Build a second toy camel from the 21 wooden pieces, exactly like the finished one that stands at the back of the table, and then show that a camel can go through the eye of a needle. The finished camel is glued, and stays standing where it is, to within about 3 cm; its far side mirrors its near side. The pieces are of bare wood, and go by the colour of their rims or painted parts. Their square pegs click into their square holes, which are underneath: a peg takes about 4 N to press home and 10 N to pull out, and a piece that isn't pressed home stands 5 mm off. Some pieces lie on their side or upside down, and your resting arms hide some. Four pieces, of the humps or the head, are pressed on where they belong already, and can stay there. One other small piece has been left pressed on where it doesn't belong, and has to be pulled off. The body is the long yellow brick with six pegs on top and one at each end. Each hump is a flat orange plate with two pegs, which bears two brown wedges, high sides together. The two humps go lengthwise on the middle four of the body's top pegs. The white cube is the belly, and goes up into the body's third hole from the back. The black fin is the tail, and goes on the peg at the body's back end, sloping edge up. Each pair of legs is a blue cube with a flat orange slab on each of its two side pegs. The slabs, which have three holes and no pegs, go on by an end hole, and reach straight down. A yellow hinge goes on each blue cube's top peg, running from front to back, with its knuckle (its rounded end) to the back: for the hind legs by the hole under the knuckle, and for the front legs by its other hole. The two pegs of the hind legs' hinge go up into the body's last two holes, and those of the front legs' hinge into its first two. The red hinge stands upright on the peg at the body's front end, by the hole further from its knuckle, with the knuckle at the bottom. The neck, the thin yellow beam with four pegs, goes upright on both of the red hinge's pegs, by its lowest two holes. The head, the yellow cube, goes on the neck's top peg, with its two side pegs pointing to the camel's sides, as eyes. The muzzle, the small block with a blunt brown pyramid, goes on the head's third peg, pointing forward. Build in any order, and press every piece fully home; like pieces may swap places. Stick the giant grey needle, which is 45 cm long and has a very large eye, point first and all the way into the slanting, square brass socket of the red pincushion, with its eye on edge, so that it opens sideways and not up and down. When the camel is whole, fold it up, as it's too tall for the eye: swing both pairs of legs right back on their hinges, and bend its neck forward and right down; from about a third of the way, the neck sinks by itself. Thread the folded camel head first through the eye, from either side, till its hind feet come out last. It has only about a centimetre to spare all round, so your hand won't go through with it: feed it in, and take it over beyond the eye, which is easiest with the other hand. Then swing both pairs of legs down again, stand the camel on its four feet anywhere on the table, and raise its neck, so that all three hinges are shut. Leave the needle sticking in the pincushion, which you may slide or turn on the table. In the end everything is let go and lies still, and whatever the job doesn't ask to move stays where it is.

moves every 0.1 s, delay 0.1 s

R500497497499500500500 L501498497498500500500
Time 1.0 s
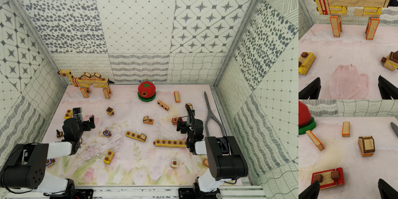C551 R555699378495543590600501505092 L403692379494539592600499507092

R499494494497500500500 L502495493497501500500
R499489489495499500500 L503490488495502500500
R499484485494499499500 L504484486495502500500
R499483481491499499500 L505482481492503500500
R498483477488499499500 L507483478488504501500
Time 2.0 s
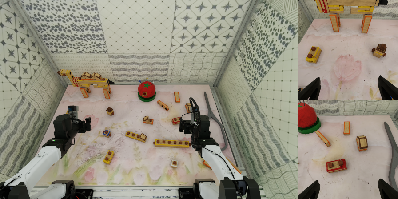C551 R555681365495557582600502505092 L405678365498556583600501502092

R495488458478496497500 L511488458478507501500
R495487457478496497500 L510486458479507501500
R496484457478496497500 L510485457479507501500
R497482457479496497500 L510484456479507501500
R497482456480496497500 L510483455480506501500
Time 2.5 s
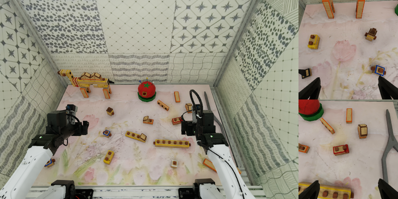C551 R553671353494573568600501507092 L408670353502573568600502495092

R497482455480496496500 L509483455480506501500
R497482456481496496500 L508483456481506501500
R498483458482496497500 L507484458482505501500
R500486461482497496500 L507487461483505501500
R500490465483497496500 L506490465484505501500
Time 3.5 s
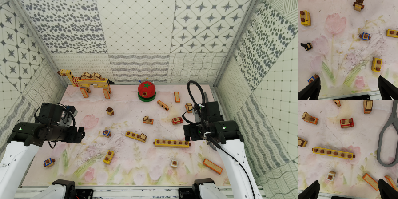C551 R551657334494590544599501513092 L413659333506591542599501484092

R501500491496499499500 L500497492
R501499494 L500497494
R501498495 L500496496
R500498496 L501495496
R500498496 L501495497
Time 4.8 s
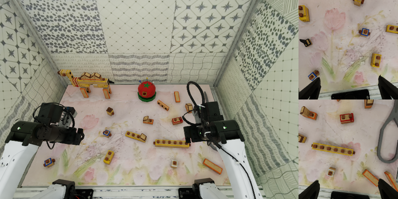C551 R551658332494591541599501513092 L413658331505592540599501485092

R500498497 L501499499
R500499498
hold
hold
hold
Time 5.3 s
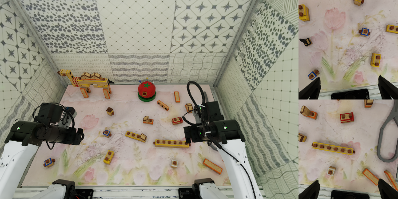C551 R551657332494591540599501513092 L413658331505592539599501485092

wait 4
R496502501500497499500
R491505503499495499500
R484509505499492499494
R480512508499490499494
R474517511499487498492
R471522512498485498495
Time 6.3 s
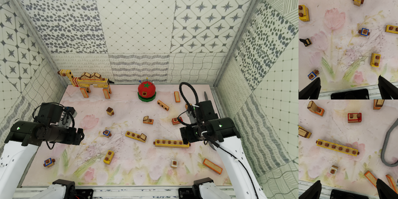C551 R544659333490592538597500526084 L413658331505592539599501485092

R467525514497483497491
R465525515498482498493
R473519513499486498500
R473520512499485499493
R470521512499483499494
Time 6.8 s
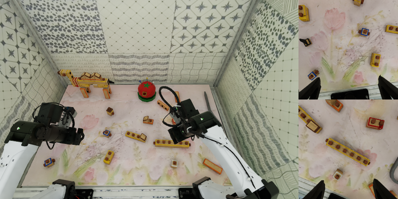C551 R532666337485594531588498547072 L413658331505592539599501485092

R473519510499485499500
R470522510498484499493
R467522510498483499493
R471519509498485500500
R468519510499483501500
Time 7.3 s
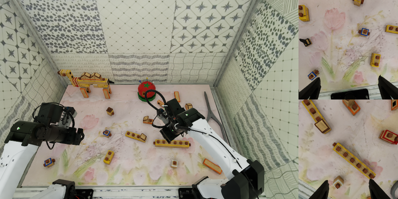C551 R520675341484596523576497565063 L413658331505592539599501485092

R465516512500482501500
R468512511500484502500
R465515512500483502500
R465516512500482502500
R468513510500484502500
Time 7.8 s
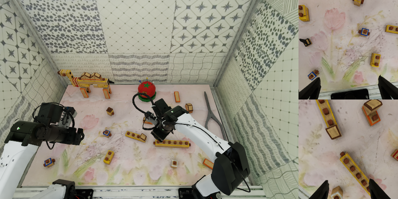C551 R509682345481596518561497580063 L413658331505592539599501485092

R467516510499483502500
R468517510499483502500
R474513507499486502500
R476515505499487502500
R479514504499489502500
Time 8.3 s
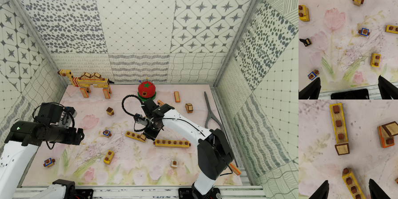C551 R499688349479597513544498590063 L413658331505592539599501485092

R478513505499490502500
R483516503498492501500
R488515501498495502500
R491514500499496502500
R492513500499497502500
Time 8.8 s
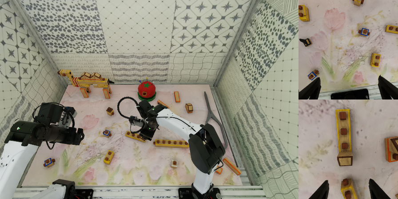C551 R494693351478597511536497593063 L413658331505592539599501485092

R494513498498498501500
R497516496497499501500
R498517495497499500500
R499518495496499500500
R499518494496499500500
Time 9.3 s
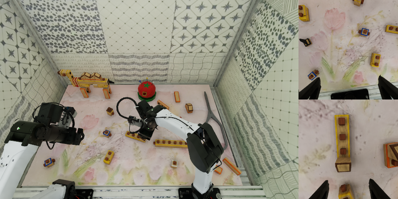C551 R492694352477596513535496594063 L413658331505592539599501485092

R500516493496499500500
R501513492496500500500
R501511492496500500500
R501511492496500500500
R501511492496500500500
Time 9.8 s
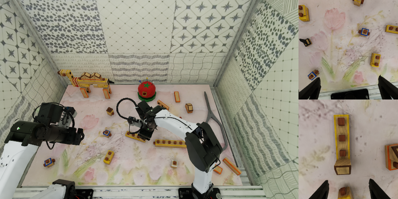C551 R492696353476596513535496594063 L413658331505592539599501485092

R502511492496500500500
R502510492496500500500
R502510492496500500500
R501510492496500500500
R502510492496500500500
R502510492496500500500
R502510492496500500500
R502510492496500500500
R502510492496500500500
R501508493496500500500
R500504496
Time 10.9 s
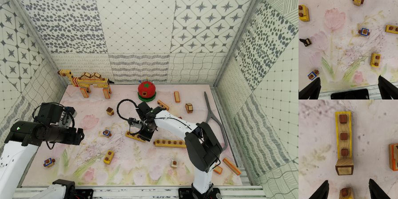C551 R492698351477597510535498594063 L413658331505592539599501485092

R499502498
R500502499
R500503499
R501502499
R501503499
R501502499
R501502499
R501502499
R501503499
R499509500 L502501500502502501500
R496515500 L505501500503503503500
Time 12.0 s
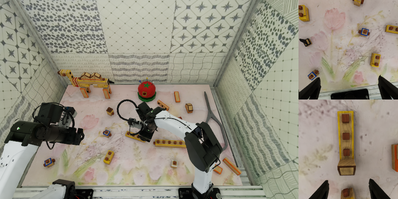C551 R492698351476597510534499594063 L413658331506592540599501485092

R495522500 L509503500505506505500
R494524500 L510506501506506507500
R494520500 L511509502507506509493
R494515502 L512509504510506510493
R495508502 L514509505513507511491
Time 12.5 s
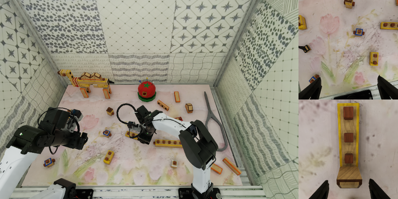C551 R491706350477597508533500594063 L420658329506589545595509470086

R496504502 L516508506515507512495
R498501502500501501460 L517507508517507512492
R498500502500501501460 L518506509519507512495
R499493501500501500460 L518506510520506512492
R499485501500501500470 L520505509521506511494
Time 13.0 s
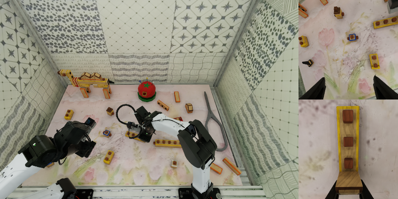C551 R490707351476597509533500594030 L430662327505580559584529455074

R499472501499502501471 L521504510523505510491
R498459502499504503471 L522504510524505509494
R496453500497509506490 L524503510525504508492
R498451497495514509490 L526502509525504507494
R499453495492518511490 L529502509526504505491
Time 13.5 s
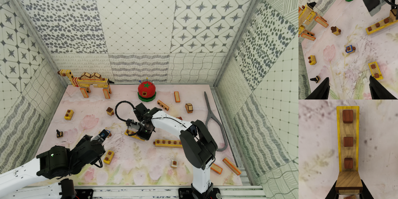C551 R489698350475597506537504593030 L441665327508564577571550451061

R499455494490521512490 L531503509526504504493
R499459495489523513490 L533503508527504503494
R499460496488524513490 L536501507527504502500
R498461496488524514490 L538500506527504500500
R497461496487524514490 L539498506526503498500
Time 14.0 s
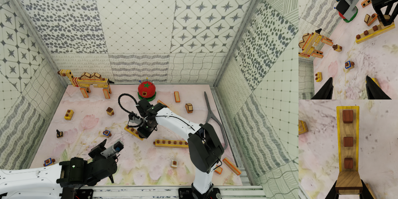C551 R488689347465593500557522579030 L455671327515542590560568458053

R497462497487523514490 L539496505524502495500
R496463497487523514490 L539495505522501493500
R496464497486523514490 L536494504519501492500
R496464496486522514490 L532493504516500490500
R497466496485522513490 L527491504514500490500
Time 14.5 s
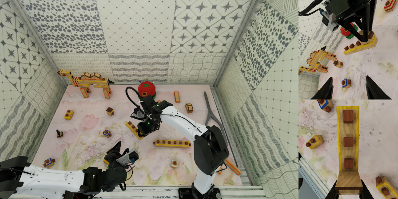C551 R487682344452588494571542556030 L470675328522521595557576470053

R497468495484522513490 L524491505511499490500
R498471494483521513490 L517492508509499491500
R499474494483520512490 L512493511506499492500
R499479496488515510490 L506492510504498493500
R498481497488514509490 L503494512503499494500
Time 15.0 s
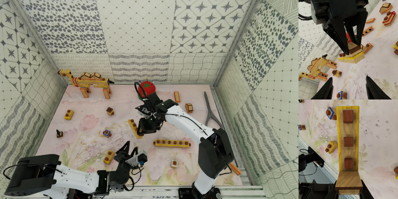C551 R487676342441580490576559528030 L478675329524510597561575477053

R498481497489513509490 L503495512502499496500
R499482498490513509490 L503498512502499497500
R500481498489514509490 L502499509
R499481498487515510490 L502499506
R498481498487514510490 L501499504
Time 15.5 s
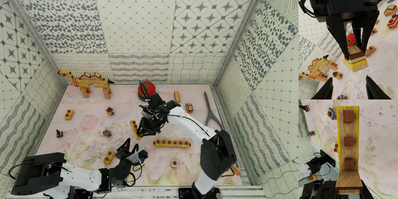C551 R486674340435574487574566507030 L479674332523508597564574479052

R498482498487514510490 L500500503
R498483498489512509490 L500500503
R499482499490511509490 L500501503
R499483501492509508490 L500501503
R499484501494508507490 L500501503
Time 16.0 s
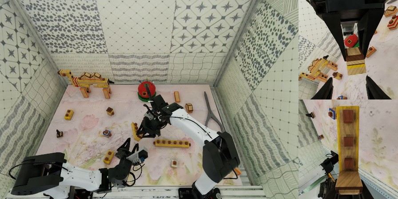C551 R485673338428568484570570485030 L479674332523508597564574479052

R500485502497505506490 L500501503
R500486502499504505490 L500501503
R501486503501503505490 L500501503
R501486503502502504490 L499500502
R502487503502502504490
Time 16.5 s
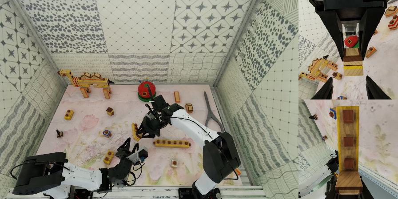C551 R485673338426565483567571479030 L479674333523507597564574479052

R502487503503501504490
R502487503503501504490
R501487503503501503490
R501487503503501503490
R501487503503501503490
R501487503503501503490
R501487503503501503490
R501487503503501503490
R501488503503501503490
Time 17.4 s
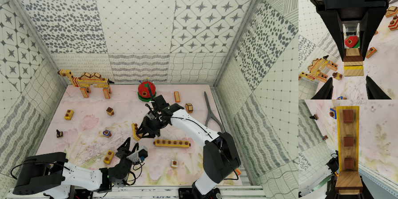C551 R485672338426565484567571479030 L479674333523507597565573479052

R501490502502501503490
R500493502
R499496502
R499497502
R499497502
